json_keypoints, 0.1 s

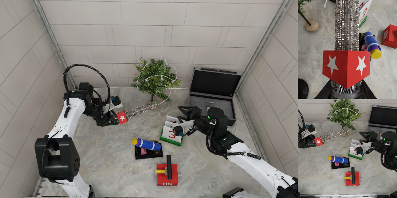R 343 -96 268, 71 65 -26, -31 -4 -95, 55. L 340 209 213, 15 -66 -73, -96 -29 6, 44. Camera -129 54 922, 65 -1 -76, 0 -100 1
{"right": {"points": [257.9, -174.1, 299.5, 355.0, -94.2, 303.7, 331.7, -97.5, 232.4]}, "left": {"points": [321.6, 288.4, 301.4, 309.0, 199.8, 215.3, 370.2, 218.0, 211.3]}}

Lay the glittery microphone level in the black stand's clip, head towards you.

{"right": {"points": [282.0, -232.9, 311.4, 399.1, -187.8, 302.1, 362.4, -169.0, 238.6]}, "left": {"points": [281.4, 347.0, 302.0, 286.2, 262.6, 213.1, 329.9, 287.1, 206.6]}}
